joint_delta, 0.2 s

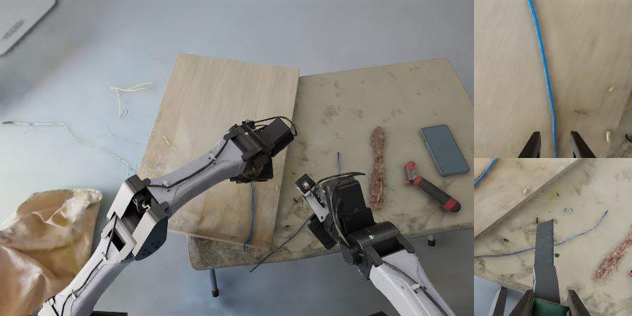R joints 21 62 42 -40 9 -25, 258 -232 128, 51 4 -86, 60 -73 32, 31. L joints -47 144 132 -66 -9 -53, 382 -63 46, 24 -2 -97, 10 -99 5, 28. Camera -5 -47 904, 45 2 -89, 5 -100 0

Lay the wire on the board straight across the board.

R500500500500500500469 L497512509476480495499
